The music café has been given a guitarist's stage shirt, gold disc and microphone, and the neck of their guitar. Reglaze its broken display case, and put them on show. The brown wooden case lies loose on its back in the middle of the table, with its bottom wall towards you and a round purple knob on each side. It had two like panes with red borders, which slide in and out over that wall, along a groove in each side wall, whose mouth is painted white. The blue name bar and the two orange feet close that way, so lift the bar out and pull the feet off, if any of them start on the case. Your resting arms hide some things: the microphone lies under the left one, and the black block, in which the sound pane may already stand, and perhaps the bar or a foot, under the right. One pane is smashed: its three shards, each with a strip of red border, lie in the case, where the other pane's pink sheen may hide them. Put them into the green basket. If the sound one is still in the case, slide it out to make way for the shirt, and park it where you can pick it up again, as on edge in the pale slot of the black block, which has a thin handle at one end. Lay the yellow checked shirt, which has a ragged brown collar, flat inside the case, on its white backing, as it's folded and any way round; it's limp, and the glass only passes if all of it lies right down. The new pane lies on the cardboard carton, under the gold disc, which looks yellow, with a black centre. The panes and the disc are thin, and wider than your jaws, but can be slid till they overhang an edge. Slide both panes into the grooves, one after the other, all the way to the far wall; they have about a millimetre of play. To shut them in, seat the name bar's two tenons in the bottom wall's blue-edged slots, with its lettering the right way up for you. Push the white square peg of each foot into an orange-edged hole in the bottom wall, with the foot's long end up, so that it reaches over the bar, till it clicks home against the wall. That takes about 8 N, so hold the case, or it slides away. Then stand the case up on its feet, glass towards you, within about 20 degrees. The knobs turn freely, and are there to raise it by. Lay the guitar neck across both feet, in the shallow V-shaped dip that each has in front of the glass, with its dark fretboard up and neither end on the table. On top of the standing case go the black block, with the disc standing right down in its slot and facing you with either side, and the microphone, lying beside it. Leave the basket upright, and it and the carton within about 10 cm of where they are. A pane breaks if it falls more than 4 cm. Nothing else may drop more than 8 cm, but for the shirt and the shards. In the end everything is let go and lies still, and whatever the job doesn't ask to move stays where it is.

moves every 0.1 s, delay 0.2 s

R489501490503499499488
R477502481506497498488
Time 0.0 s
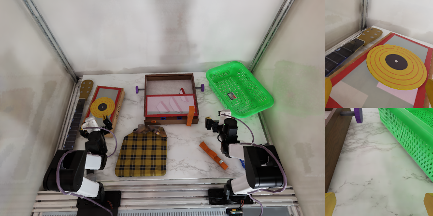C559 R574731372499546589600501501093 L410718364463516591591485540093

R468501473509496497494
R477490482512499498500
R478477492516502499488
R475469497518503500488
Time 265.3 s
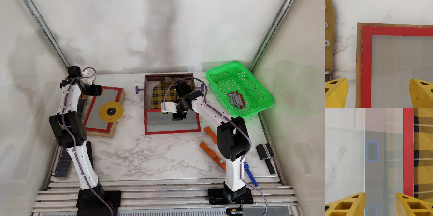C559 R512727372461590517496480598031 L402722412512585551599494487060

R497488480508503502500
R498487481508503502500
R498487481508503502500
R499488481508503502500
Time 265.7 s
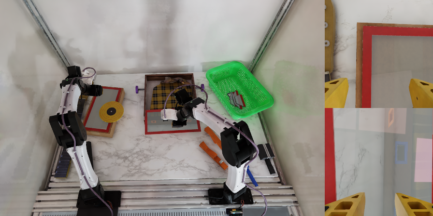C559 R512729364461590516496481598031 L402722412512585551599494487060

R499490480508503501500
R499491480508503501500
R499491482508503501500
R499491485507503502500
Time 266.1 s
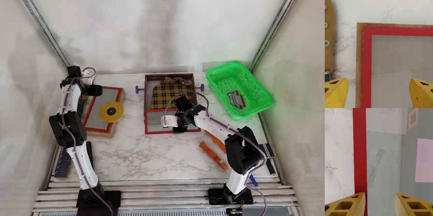C559 R512730354461591516495481598031 L402722412512585551599494487060

R499491493507503502500
R498490500508503503500
R498494505508503502500
R498498506508503502500
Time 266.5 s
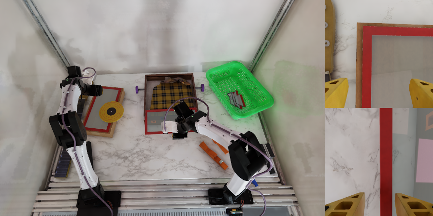C559 R512730349460590516495481598031 L402722412512585551599494487060

R498501505508503502500
R499505503507503501500
R500504502506503501500
R500503501505502500500
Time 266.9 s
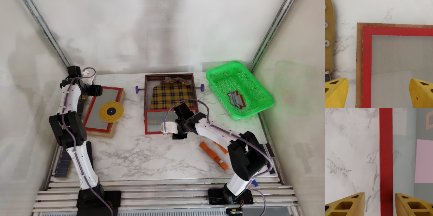C559 R512732350459590518496479598031 L402722412512585551599494487060

R502503500503502499500
R504504499
R504504505501502498500
R504503513
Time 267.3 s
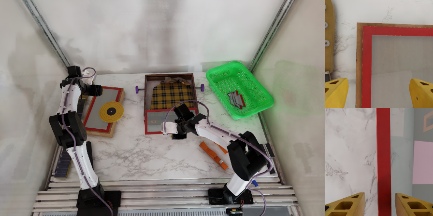C559 R511733350458589519496477597031 L402722412512585551599494487060

R503503520
R502503524
R504503524
R505503523
R506503525
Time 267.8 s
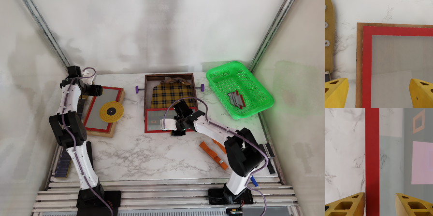C559 R510732356458588520497477597031 L402722412512585551599494487060

R506503525
R506503524
R506503522
R505503521
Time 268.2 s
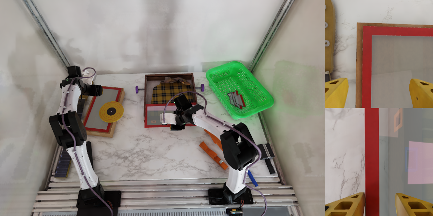C559 R510732364458588521497476597031 L402722412512585551599494487060

R505503521
R505502521
R505502522
R505502522
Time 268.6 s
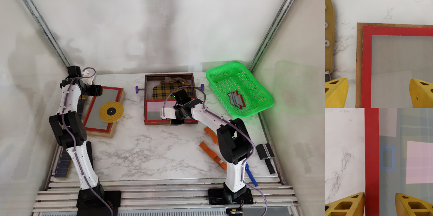C559 R510732372458588521497476597031 L402722412512585551599494487060

R504502522
R504502522
R505504522
R504501522
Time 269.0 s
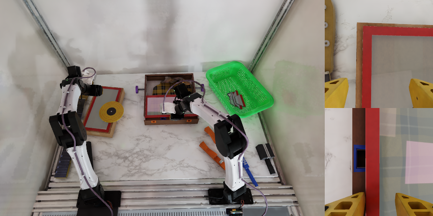C559 R510732380458588521497476597031 L402722412512585551599494487060

R504501522
R504501514
R505501507
R506493500499501498500
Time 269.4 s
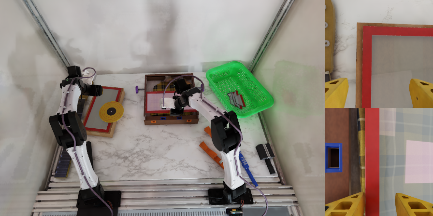C559 R510732386458589520497477597031 L402722412512585551599494487060

R507485498499501497500
R505468499500501498500
R502455499502501499500
R502463499503501499500
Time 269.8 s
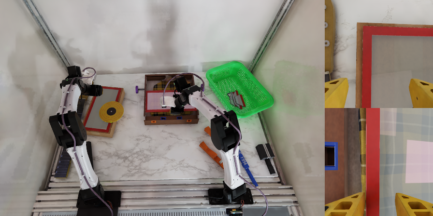C559 R510729387459589519497478597031 L402722412512585551599494487060

R504477496
R505488493
R504488495
R504487496
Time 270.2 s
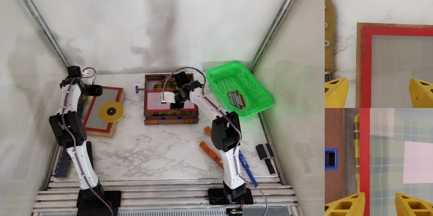C559 R510724387458589520497477597031 L402722412512585551599494487060

R503487497
R503487497
R503487498
R503490499
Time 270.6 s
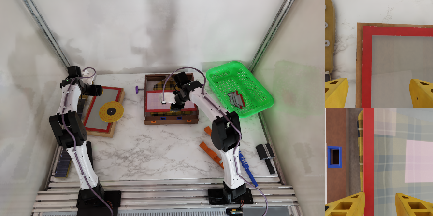C559 R510723387459589519497477597031 L402722412512585551599494487060

R502497499
R501504499
R501507499
R501506499
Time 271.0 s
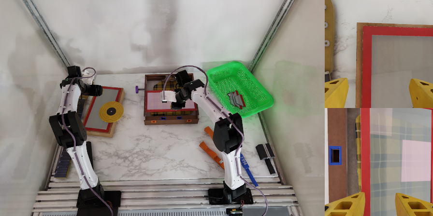C559 R511719387459588523498474596031 L402722412512585551599494487060

R500505499
R499505500
R499503500
R499503501
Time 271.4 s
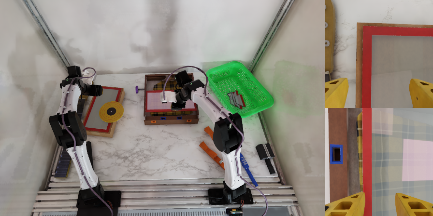C559 R511719387460589522498475597031 L402722412512585551599494487060

R499502501
R500502501
R500502501
R499502501
R499502501
R499502501
R500502501
R499502501
R486503501507496500500
R472504502514493499500
R459501501520491499500
R449488502525490501500
R453475507526491503500
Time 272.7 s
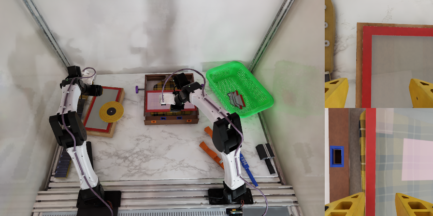C559 R507725384462590523493473596031 L402722412512585551599494487060

R457465510527492505505
R458459511528494506505
R456457509528494507500
R464460508524495506500
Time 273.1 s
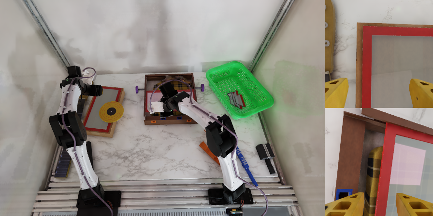C559 R493727382459586532484459590036 L402722412512585551599494487060

R462461506523495507500
R461461506523495508500
R456461504525494509500
R462463504521495508500
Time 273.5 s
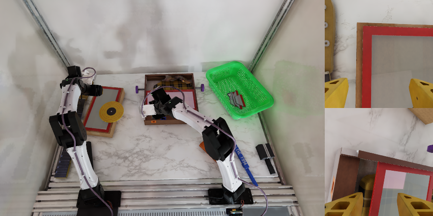C559 R483724381455580540480447583036 L402722412512585551599494487060

R460466503522494509500
R459469505523495511500
R457472506524494511500
R451478502525493512500
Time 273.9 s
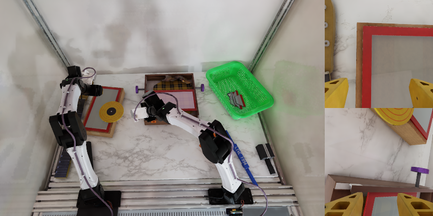C559 R470719378448570549478434572036 L402722412512585551599494487060

R448483502526491513500
R459491505522493511500
R463499505523493511506
R464498506526493512506
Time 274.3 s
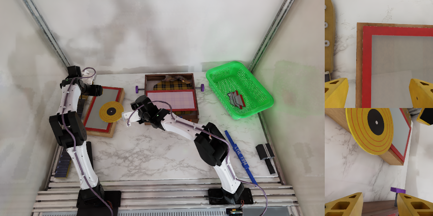C559 R458716376438557554479422559036 L402722412512585551599494487060

R466499505530491514500
R468499503532490515500
R478499501533490515500
R485494501534490516500
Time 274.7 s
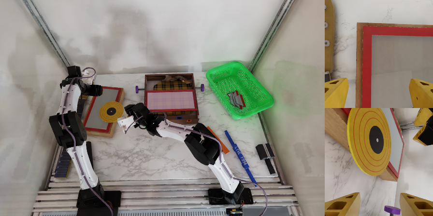C559 R449724376430542557480411541041 L402722412512585551599494487060

R490489498533491516500
R492485497531491517500
R494485498524494514500
R496486498517495511500
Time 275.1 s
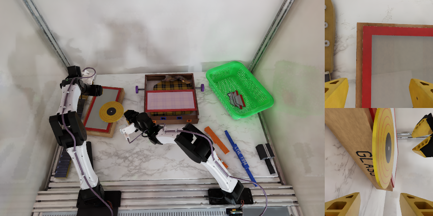C559 R447732376424526559483404521041 L402722412512585551599494487060

R497487497512497508500
R498489498509498507500
R499495498507498506500
R500500498506498504500
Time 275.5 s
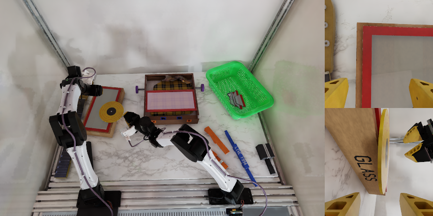C559 R446733376420515558488401510041 L402722412512585551599494487060

R499502498505498504500
R499501498505498504500
R499497498506498504500
R499494498506498504500
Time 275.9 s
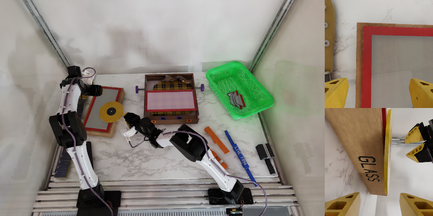C559 R446735376420515558488401510041 L402722412512585551599494487060

R498490498506498505500
R498489498506498505500
R498489498506499505500
R498489498506499505500
R499490499506499504500
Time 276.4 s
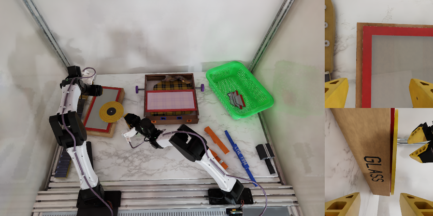C559 R446737375420516558488401510041 L402722412512585551599494487060

R500492500504499504500
R500494499503499503500
R500496499
hold
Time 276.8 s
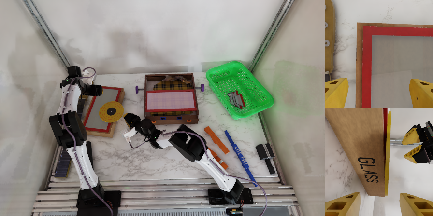C559 R445735375419511558491401506041 L402722412512585551599494487060

hold
R500502500
R500503500
R500502500
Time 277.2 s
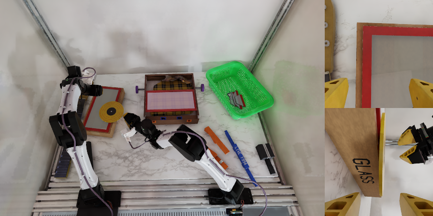C559 R445733375419508558493400504041 L402722412512585551599494487060

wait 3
R491504507498500497500
R484507512497501496500
R482507514497501496500
R482502514498501497500
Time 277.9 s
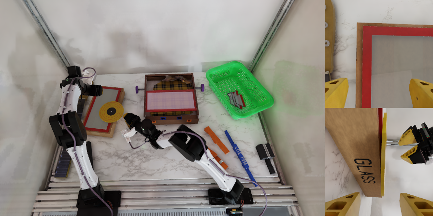C559 R444734376419509557492400505041 L402722412512585551599494487060

R485497514
R485494514499501499500
R488494512
R490496510500501499500
